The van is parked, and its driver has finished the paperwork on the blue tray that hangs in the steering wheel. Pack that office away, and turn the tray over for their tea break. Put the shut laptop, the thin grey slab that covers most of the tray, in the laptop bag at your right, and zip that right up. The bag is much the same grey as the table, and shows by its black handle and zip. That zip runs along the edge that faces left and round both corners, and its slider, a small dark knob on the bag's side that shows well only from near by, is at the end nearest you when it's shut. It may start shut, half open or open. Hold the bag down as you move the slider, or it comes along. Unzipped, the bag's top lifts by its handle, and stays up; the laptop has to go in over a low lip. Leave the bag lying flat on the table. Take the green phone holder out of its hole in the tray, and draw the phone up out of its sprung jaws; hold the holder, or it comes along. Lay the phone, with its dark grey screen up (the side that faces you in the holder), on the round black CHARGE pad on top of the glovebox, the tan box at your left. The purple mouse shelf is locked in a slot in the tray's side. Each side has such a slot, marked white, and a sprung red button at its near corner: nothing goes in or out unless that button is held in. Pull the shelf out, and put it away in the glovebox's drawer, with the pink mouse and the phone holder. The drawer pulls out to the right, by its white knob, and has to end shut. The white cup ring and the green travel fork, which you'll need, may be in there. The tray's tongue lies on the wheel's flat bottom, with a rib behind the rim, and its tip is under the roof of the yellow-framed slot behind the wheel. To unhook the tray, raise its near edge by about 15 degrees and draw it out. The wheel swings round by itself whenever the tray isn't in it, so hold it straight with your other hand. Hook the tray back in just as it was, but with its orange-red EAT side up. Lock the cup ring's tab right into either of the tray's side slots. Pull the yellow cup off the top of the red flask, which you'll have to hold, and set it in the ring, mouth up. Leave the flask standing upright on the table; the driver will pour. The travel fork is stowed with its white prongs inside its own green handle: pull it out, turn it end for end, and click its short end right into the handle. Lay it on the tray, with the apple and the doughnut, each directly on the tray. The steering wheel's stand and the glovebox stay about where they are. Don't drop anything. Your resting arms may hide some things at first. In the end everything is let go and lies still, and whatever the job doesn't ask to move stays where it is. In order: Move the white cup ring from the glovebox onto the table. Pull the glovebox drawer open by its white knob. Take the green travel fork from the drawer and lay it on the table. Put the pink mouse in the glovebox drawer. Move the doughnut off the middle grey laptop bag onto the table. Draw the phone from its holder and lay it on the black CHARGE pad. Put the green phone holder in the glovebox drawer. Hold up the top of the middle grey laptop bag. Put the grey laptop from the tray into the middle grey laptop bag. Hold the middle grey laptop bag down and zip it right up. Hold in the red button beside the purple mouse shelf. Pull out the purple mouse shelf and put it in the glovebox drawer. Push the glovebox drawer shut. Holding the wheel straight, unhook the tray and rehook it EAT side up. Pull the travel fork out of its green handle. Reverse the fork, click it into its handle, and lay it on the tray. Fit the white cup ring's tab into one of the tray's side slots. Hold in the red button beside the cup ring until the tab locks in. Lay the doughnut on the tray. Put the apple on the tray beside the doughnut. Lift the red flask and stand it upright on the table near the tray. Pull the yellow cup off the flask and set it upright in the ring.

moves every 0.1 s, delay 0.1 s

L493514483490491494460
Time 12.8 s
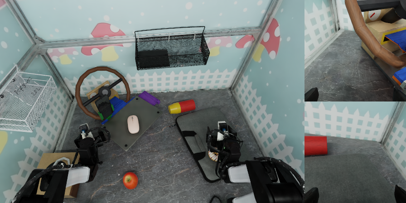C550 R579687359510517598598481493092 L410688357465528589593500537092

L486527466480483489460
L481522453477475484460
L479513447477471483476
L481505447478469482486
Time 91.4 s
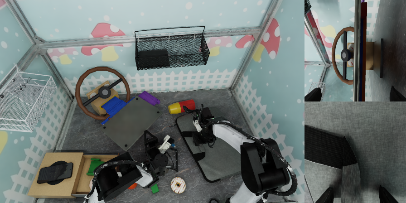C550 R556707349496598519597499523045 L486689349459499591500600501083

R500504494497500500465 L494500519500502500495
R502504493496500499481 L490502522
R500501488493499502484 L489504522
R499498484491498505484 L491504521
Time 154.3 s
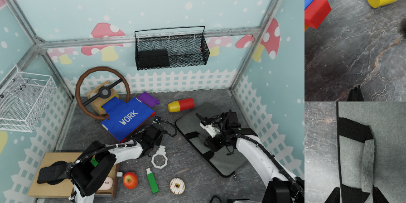C550 R560692343473589536583502556037 L496705366513567574595512472000

R422472581531488528500 L522429534520496481500
R421470578531487528500 L526428528520500481500
R421468575531487527500 L528427527520501480500
R421467572530486527500 L528427527520501480500
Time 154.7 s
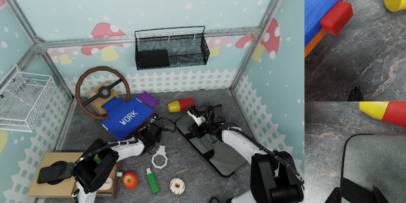C550 R544692366458574552579502561037 L493706369506566575597514480000

R422467568530485526500 L529427528521502480500
R425470563529485525500 L529427528521502480500
R427473557527485524500 L529427528521502480500
R437480543521486520500 L528430526520502481500
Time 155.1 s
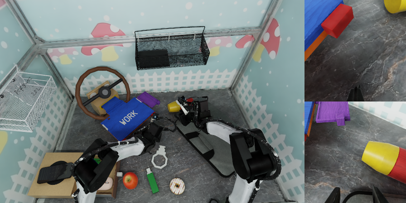C550 R527691388445555562575501566037 L494704370506565576597513481000

R447485531517486516500 L524438521518502483500
R462484514513488512500 L518449516515502486500
R472483503511489510500 L514465511511502489500
R477484496509489508500 L510480508507501493500
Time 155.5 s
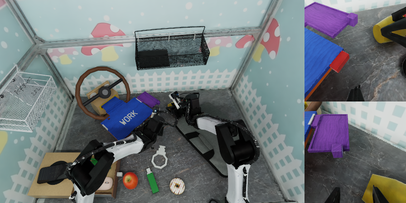C550 R518691399439544566573500568037 L498691374514555582598504481000

R478486495508489508500 L507491505505501496500
R478487494507489507500 L504495503503500498500
R478488494507490507500 L502498502
R480489495507491506500
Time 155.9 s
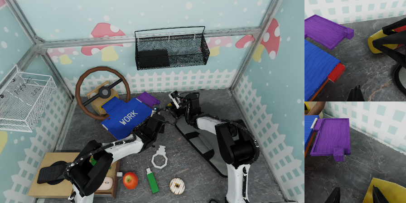C550 R516690400437542565572500570037 L500687376517551585598500481000

R485491497506492505500 L499503501
R491492498505495504500 L499503500
R496492500504497503500 L499504500
R499494501503499502500 L499504500
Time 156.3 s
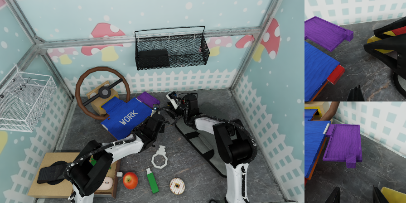C550 R512689399431537562567500574037 L500687376517550585598499481000

R501498501 L499504500
R502501500 L499504500
R502503500 L499504500
R502504499 L499504500
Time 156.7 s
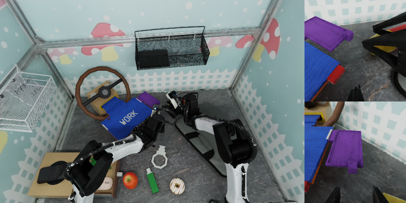C550 R511687399430534563566499575038 L500687376517550585598499481000

R502504499 L499503500
R501504499 L499504500
R501504499 L499504499
R501504499 L499505499
R502504500 L499504499
R502503500 L499503500
R501502500 L499502499
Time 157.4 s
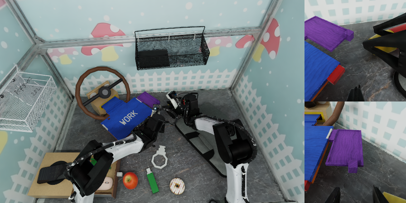C550 R511687399430534562566499575038 L500687376517550585598499481000

hold
hold
hold
hold
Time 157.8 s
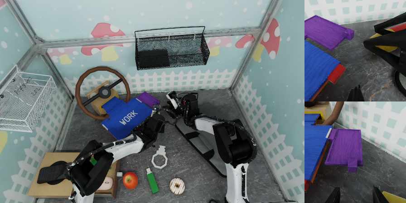C550 R511687399430534563566499575038 L500687376517550585598500481000

hold
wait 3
R496502504499501500500 L499505507500502500500
R491504508 L498510514500504500500
R487506512 L496512517499504500500
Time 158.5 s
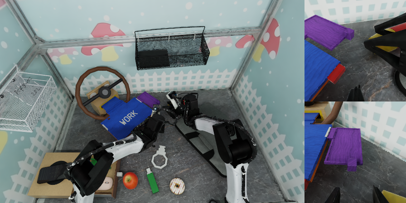C550 R511688399431535563567500574038 L500688376517551585598500481000

R482503515500501500500 L492509520500503499500
R480499515 L492500518501503498500
R480497515 L494495516502503497500
R480496515 L495493515503503497500
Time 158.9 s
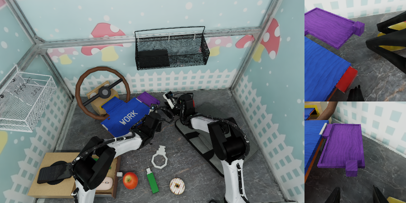C550 R507692402431537562567501574038 L496693381516554583598502480000

R481497515 L494493515503502497500
R486496511 L494494513503501498500
R491494508 L494494512503500498500
R496493505 L494494510503499499500
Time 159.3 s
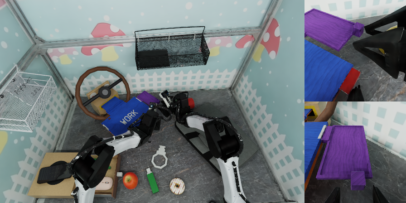C550 R503694405432537563568500574038 L496693383519553582597500478000

R497492505 L494495509503498499500
R497491505 L494494509503498499500
R496491505 L494495509503498499500
R497492504 L494494509502498499500
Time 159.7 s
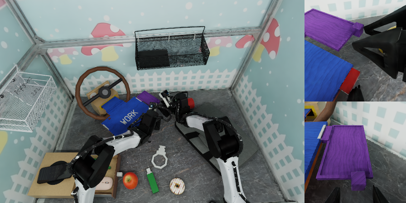C550 R502693406432537563568500573038 L495693383519553582597500477000

R498496502 L495495507
L497495505
L497496503
L497496503
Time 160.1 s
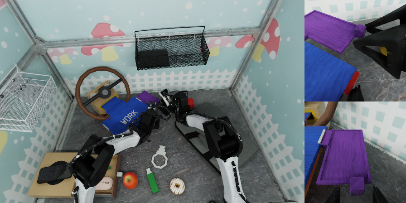C550 R502692407432536563568500573038 L495693385519553583597500478000

L497496503
L498496502
L498496502
L498496502
L498496502
L498496502
L498497501
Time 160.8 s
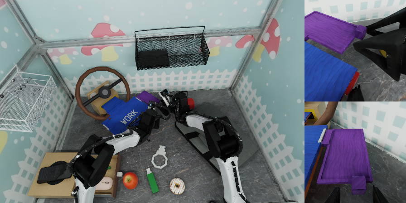C550 R502692407432536563568500573038 L495692385519552583598500478000

L498499500
L498500500
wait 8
R500499500500500501463
R500499500500500501463
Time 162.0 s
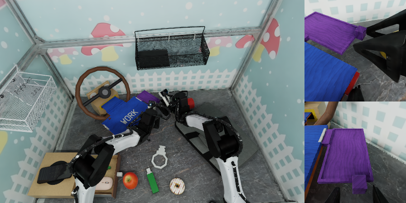C550 R502692407432536563568500573027 L495692385519552583598499478000

R501500501500501501484
R501500501500501501486
R505500506500502500486
R509501510499503500486
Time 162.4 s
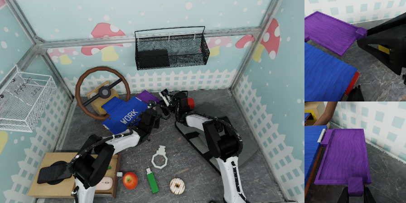C550 R502692407432536564568500573015 L495692385519552583598499478000

R512501514
R514501516499501500490
R518501520
R522501523
